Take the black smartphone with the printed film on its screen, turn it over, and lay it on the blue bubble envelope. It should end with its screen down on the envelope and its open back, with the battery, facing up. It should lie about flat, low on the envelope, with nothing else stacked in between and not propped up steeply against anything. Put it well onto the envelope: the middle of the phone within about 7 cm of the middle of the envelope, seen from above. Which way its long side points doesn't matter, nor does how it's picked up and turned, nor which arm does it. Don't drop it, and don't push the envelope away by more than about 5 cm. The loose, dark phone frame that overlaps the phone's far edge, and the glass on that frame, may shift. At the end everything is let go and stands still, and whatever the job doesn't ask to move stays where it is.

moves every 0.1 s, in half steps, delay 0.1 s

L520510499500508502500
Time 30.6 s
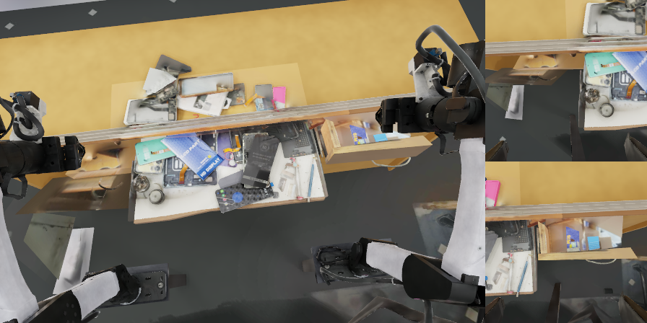C569 R579641330498587550600499506092 L399646312494590544600502509092

L543520497500518502500
L579536496499532506500
L604538493501544508500
L618542489503550510500
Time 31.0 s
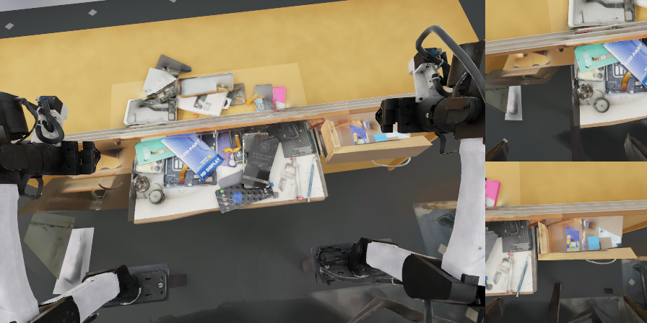C569 R579641330498587550600499506092 L411653312501591541600503492092

L616546489503548510500
L614548488501548510500
L612548490501546510500
L614548492501546510500
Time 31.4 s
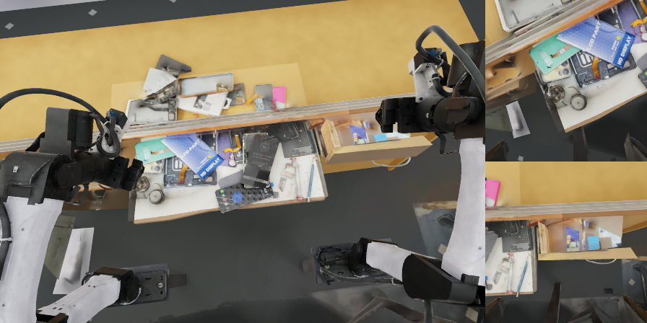C569 R579641330498587550600499506092 L432662311509592538592507461092

L614552490501546510500
L614558492499546510500
L614564494495546511500
L614566494495548511500
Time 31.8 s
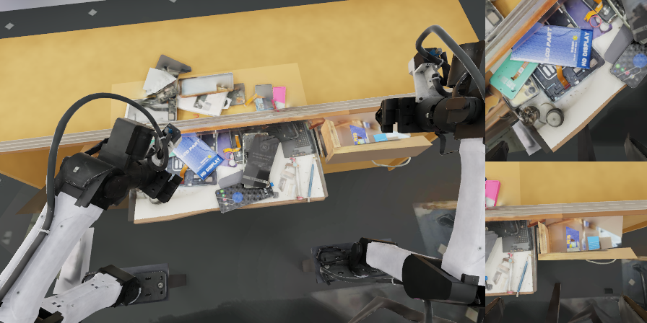C569 R579641330498587550600499506092 L453671309516593534577510437092

L614566494495548511500
L612570492495550511500
L612572492495550511500
L610576492492550513500
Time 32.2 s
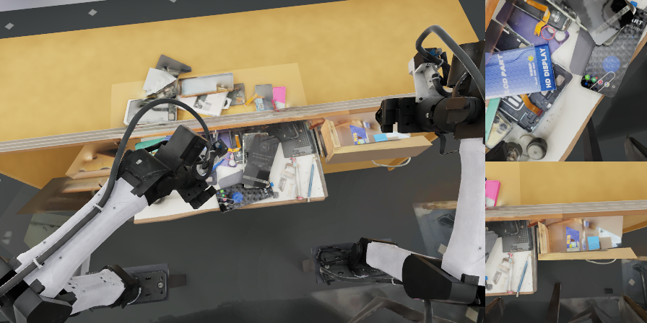C569 R579641330498587550600499506092 L472684308517595525556511418092

L608576494492550513500
L587572499491538511500
L562568502489528511500
L538558503489516509500
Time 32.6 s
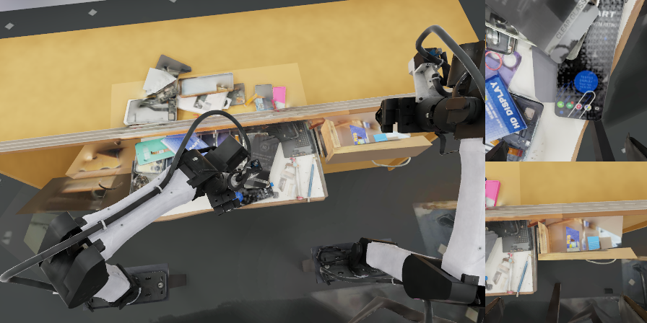C569 R579641330498587550600499506092 L483700306510599512537508407092

L526548503491510507500
L524530503494506501500
L524518505498504500500
L525504507
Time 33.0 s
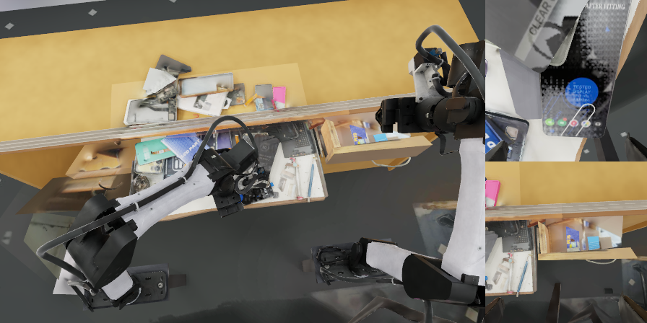C569 R579641330498587550600499506092 L483708305503600506534504406092

L525494509503504494500
L525490509503502492500
L523490509503502492500
L523492509503502492500
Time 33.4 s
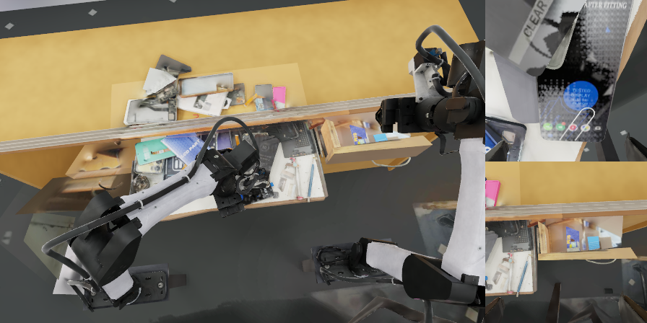C569 R579641330498587550600499506092 L483709305503600505533504406092

L523490509503502492500
L518494504501502494500
L512496502
L506500499
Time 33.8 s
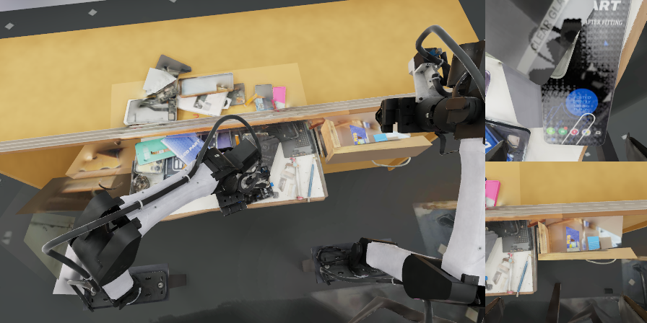C569 R579641330498587550600499506092 L486708306506600507533504406092

hold
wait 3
L500506500500500502500
L501512496498502504500
L501514496
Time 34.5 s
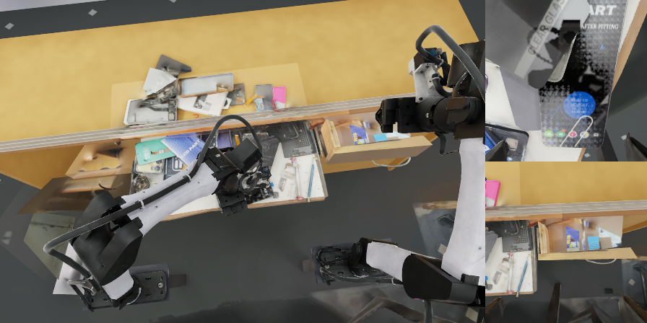C569 R579641330498587550600499506092 L486709306506600506532504405092

L499514496498502504500
L499514496498502504500
L499514494
L499516494497502506500
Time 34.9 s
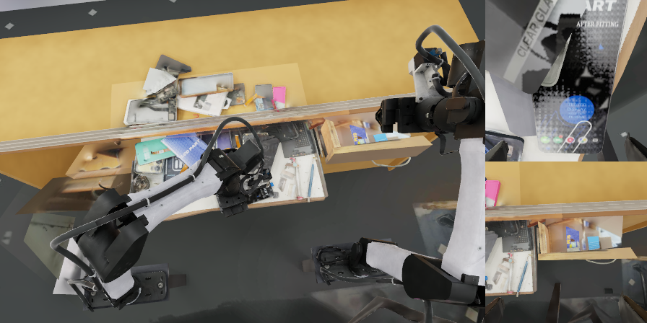C569 R579641330498587550600499506092 L487711305504600504531503405092

L497516494497500506500
L495516495497500506500
L492516497497500506500
L490516497497500506500
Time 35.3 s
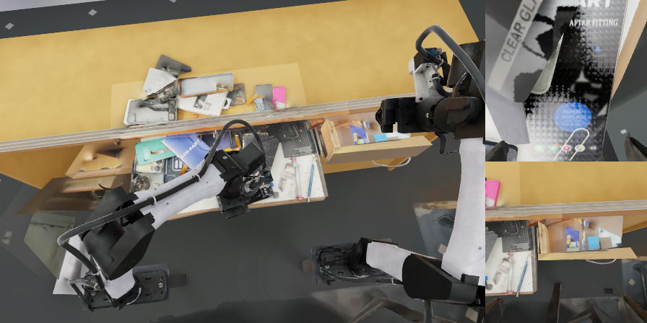C569 R579641330498587550600499506092 L487713304502600503530502405092

L490516497497500506500
L490516497497500506500
L490516497495500505500
L490518497495498505500
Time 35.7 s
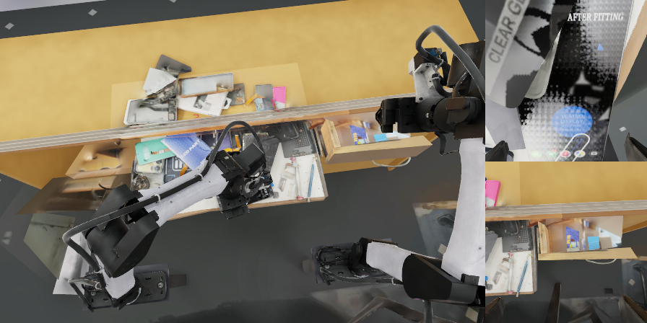C569 R579641330498587550600499506092 L486715304500600501530501405092

L490516497495498505500
L490514497497498506500
L490514497497498506500
L490514497497498506500
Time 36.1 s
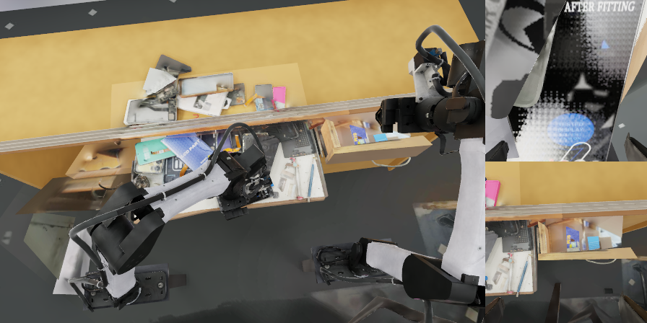C569 R579641330498587550600499506092 L486718303498600499530500405092

L490516497495498505500
L488520496495498505500
L500500500500500500500
hold
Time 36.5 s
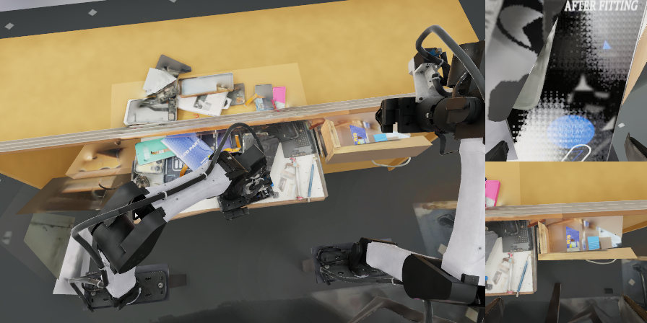C569 R579641330498587550600499506092 L486718304498600499530500405092

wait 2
L500502500500500500460
L500502500500500500460
L498502498498500500460
L498502498498500500460
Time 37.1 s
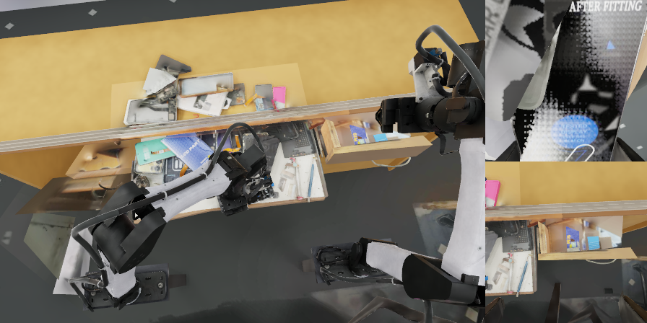C569 R579641330498587550600499506092 L486718304498600500530500405072

L498502498498500500460
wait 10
L500492498
L500484498502500498490
R486506498499498508500 L504470501505500495490
R472510494498496516500 L506454503507500491490
R445520489496494530500 L509446489500500486490
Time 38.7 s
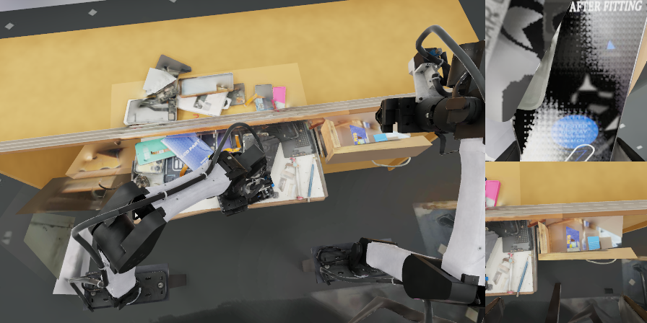C569 R578642330497587549600500506092 L486718304499600499530500405072

R423528484496492544500 L515438478494500481490
R410526482500490550500 L521438464487500476490
R400520479501488555500 L524442455481500473490
R396516477499488556500 L525444443473502472490
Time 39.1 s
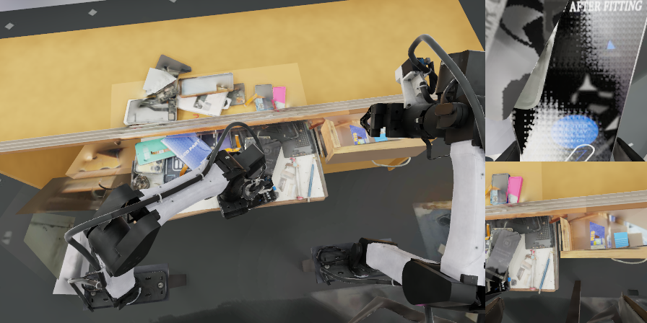C569 R568648328478586546598520508092 L488714298506599490530489405072

R394516476497486558500 L526444435467504472490
R396516477496486560500 L524428441470502466490
R396516475496486560500 L523410448477498461490
R397516471494488560500 L516402472482486455490
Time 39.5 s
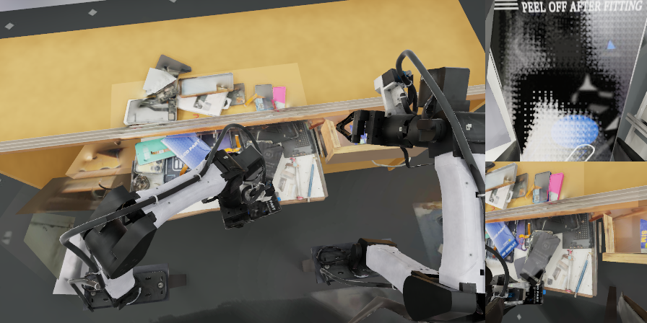C569 R555653327454577544588545513092 L491709288516595472527468409072

R397514467494488560500 L504406497482474451490
R400514465492488560500 L495418511482464453490
R402514463488486559500 L492428517480460453490
R404514464487486557500 L494428515480458453490
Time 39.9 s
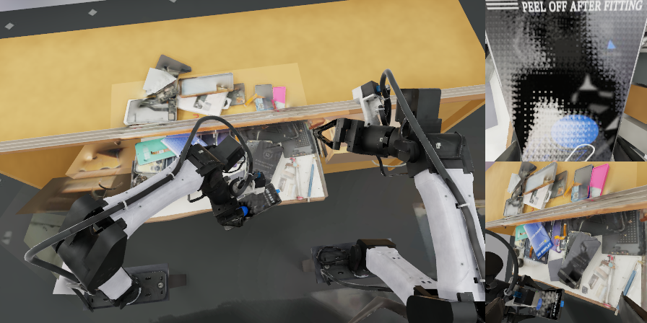C569 R540657325433561542572567518092 L490700290540586468532454417072

R406516462485486557500 L494424517478456451490
R409518458483486556500 L494424517476456451490
R411520456479486556500 L494422517474456450490
R413522457475486553500 L492424517474454450490
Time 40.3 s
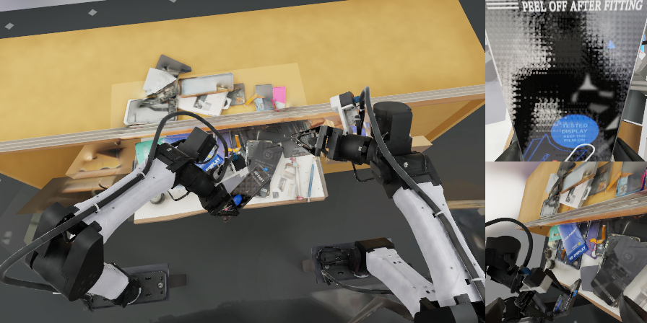C569 R526660324416539538550583526092 L488694295566571474538439431072

R415526457471486551500 L490422519472454450490
R417530457470486549500 L488422517468454450490
R418538461466486546500 L486422516466454449490
R421550470460486541500 L482424514462456449490
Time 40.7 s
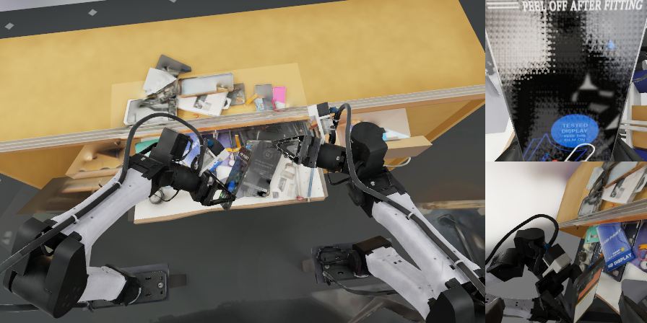C569 R511660320405511530521592532092 L486687302586549490536425444072

R422554478461490537500 L480426512458456450490
R423550486462494531500 L478430511454456452490
R424546494464496526500 L476438511448456453490
R435532506472500515500 L474448511443460456490
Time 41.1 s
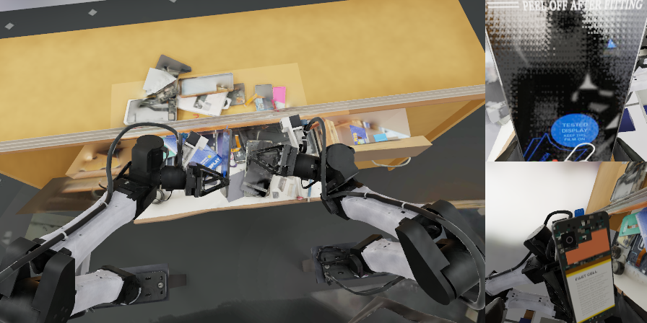C569 R496666316402493520498597524092 L484677308597522509524414455072

R444520513479504507500 L476458515443464460490
R453492518493506505500 L480468518450468467490
R459478519501506506500 L481476524457468474490
R470482516503506504500 L485488526464472481490
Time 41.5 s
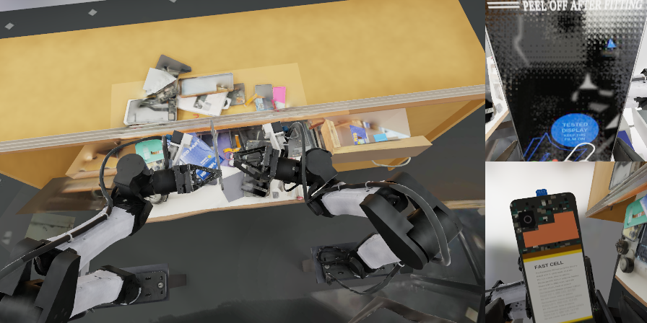C569 R489669317402493520496599515092 L482671308598506519511404474072

R478490513 L487490527473476487490
R485492510 L489490523483480490490
R489492507 L490490519491484495490
R491492505 L490492515497488496490
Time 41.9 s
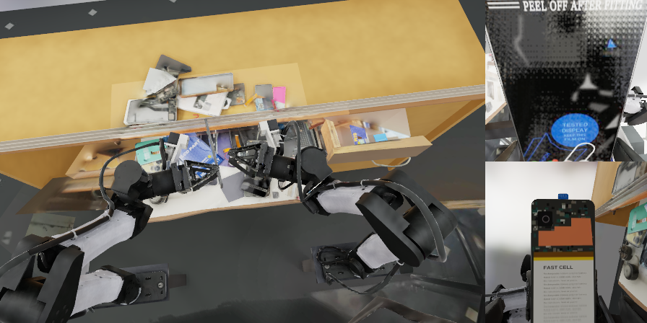C569 R487669318403493522496599515092 L481671310597504524507401485072

R492492503 L492490515498488498490
R492492503 L492490513500488498490
R492494503 L492490513500490498490
R496498501 L493488509502492498490
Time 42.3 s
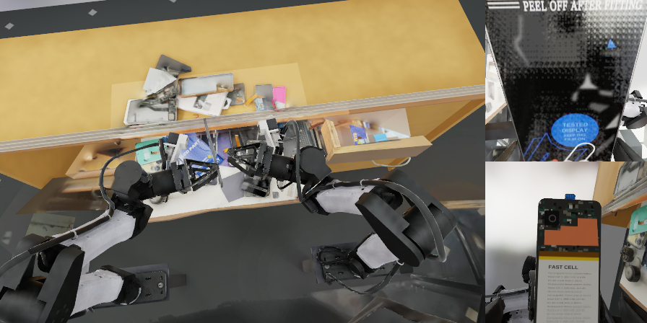C569 R486668318403492522496599515092 L480671311596504526507401487072

L495488505502494498490
L498488502
L498490500
L500494498
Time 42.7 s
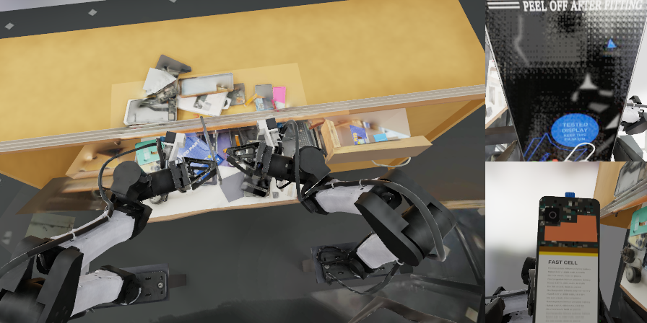C569 R486668318403492523496599515092 L480670312596503529507401487072

L500498498
hold
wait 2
R482498502498498500500
R467496502
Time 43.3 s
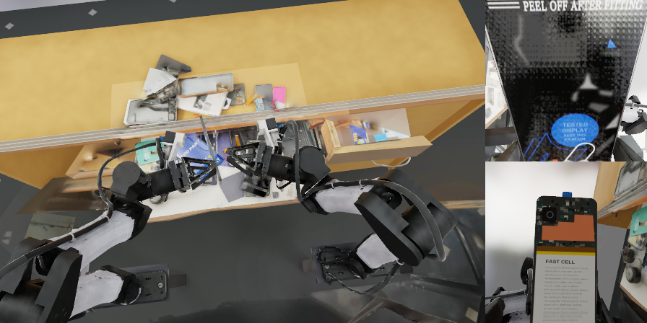C569 R485668318403493522496599515092 L480670312596503529507401486072

R461494503496498501500
R471494504
R479498507
R483498508
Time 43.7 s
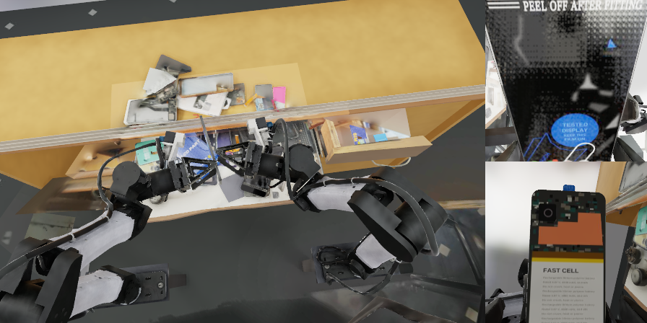C569 R479667318402492521495599515092 L480670312596503529507401486072

R483498508
R483498508
R483498508
R483498506
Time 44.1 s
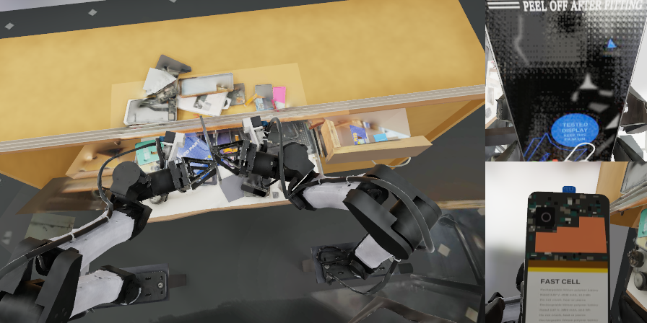C569 R476667319402492521495599515092 L480670312596503529507401486072

R487498504
R494498503
R498500504
R499502504496500499460
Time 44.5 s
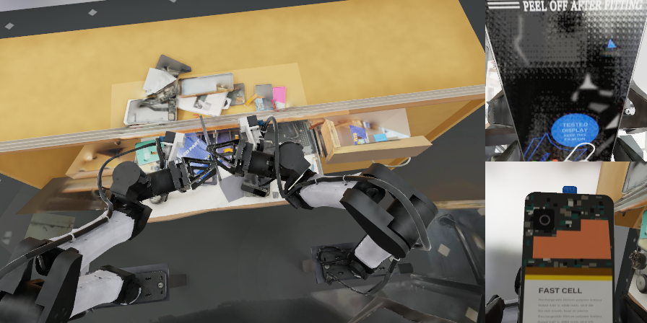C569 R475667319403492521495599515092 L480670312596503529507401486072

R500500502496500499460
R500496502498500502460
R500494502500500502460
R500494502500500502460
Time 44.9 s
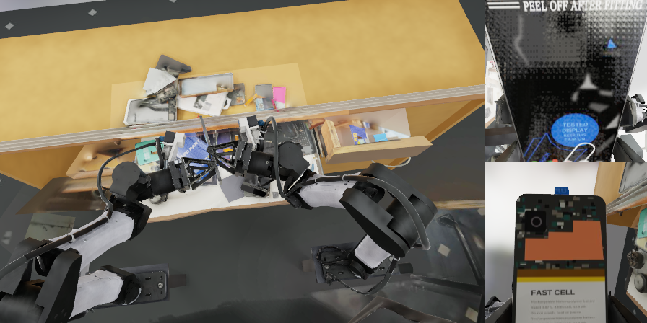C569 R475668320403493521496599514072 L480670311596503529507401486072

R500494500
R500494502
R500496500
R500494500
R500496500
R500496500
R500496502
R500496500
R500496500
R500496500
R500496500
R500496500
R500496500
R500496500
R500496500 L500502500500500500521
R500496500 L500502500500500500521
L500502500500500500517
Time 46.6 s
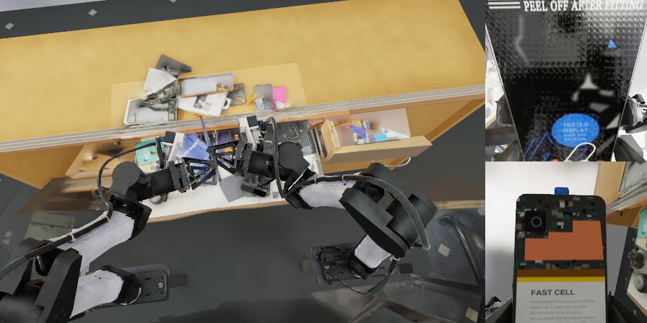C569 R474667320403492521495599512072 L480670311596503529507401486090

hold
R502506500
R502506500
R502506500 L484502496
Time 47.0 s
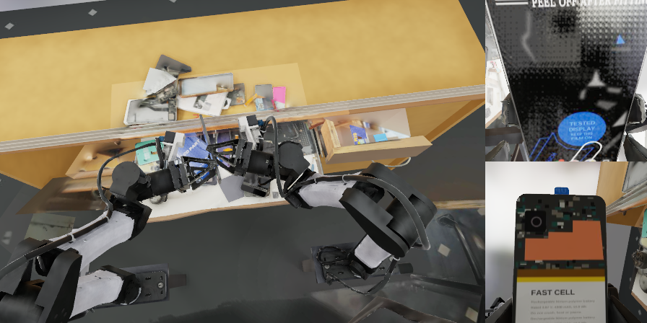C569 R474667320403492521494599512072 L480670311596503529507401486090

R502504500 L469502490
R496512499508498487490 L436496484499498510500
R490520499513496477490 L413484475501500520500
R482518496527492465490 L398460475512500536500
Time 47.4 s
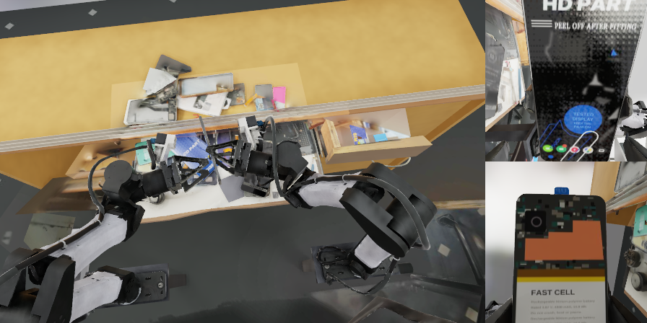C569 R474673320402502521504599510072 L469674311593513534514401499090

R477502493542488459490 L401436483526504548500
R473490490554482456490 L404410498547508558500
R467484490560478457490 L404408510560512566500
R467488494562478458490 L401424520559512574500
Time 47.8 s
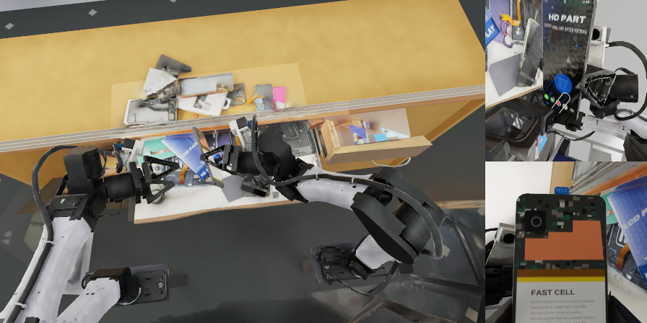C569 R470682319406531515534592522072 L452667306586540533538408512090

R468494498560478457490 L396444527546508579500
R469496502558480455490 L392458526534504583500
R467504506556480453490 L388462524526500584500
R466520510552482452490 L383464519518496583500
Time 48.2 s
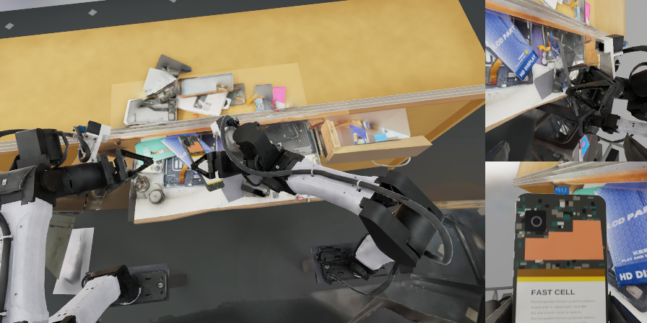C569 R466684318417553515554571546072 L435658309566564539569428500090

R468538514549484448490 L381466517510492582500
R474548517547486446490 L377468515504490581500
R473546521545486447490 L376466510500486583500
R472544527545488449490 L384468507498486576500
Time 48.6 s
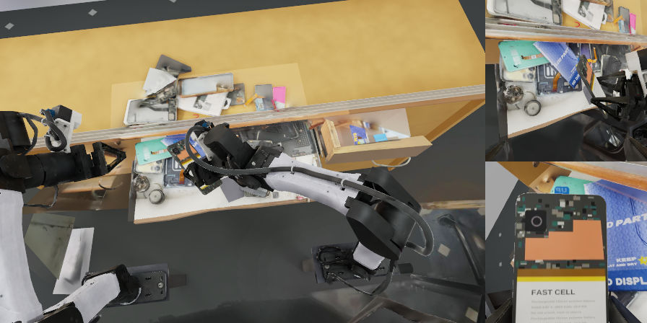C569 R462691318435573520565541564072 L418652311535583544592461501090

R474548531543488449490 L393470504497486568500
R483554540536492458490 L409476500497488556500
R488558547528494469490 L424480498496488546500
R498550546519498480490 L444484497496490534500
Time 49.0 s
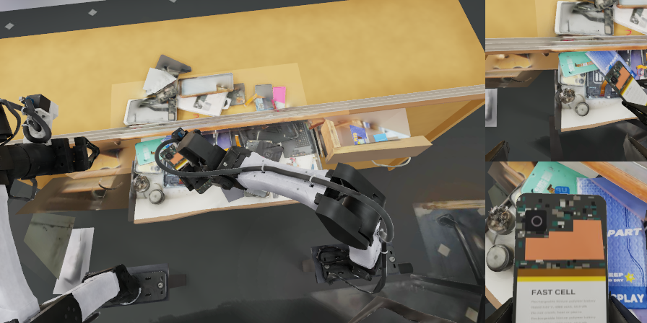C569 R458699322450581530567514573072 L404648313506589545599491506090

R501542540510500487490 L458484497497492526500
R500526532507500493490 L474488497498494516500
R497514526 L484490496499496510500
R499506522 L492492497
